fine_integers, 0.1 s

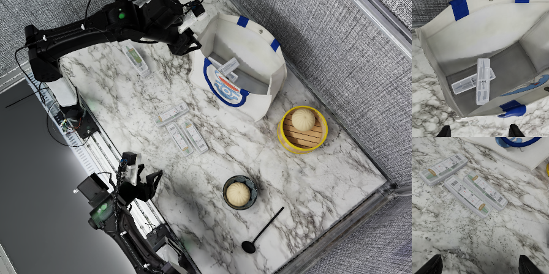R 104 -67 166, 79 25 -56, 49 -80 33, 63. L 431 154 291, 65 -19 -73, -14 -98 12, 49. Camera 146 -298 1167, 15 21 -97, 81 -59 0
10411,-6730,16627,25626,9655,14442,6304,43082,15403,29119,27730,-1357,10617,4887

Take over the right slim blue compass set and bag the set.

10404,-6724,16608,25624,9659,14435,6412,41594,15452,30714,26989,-1375,11109,4894
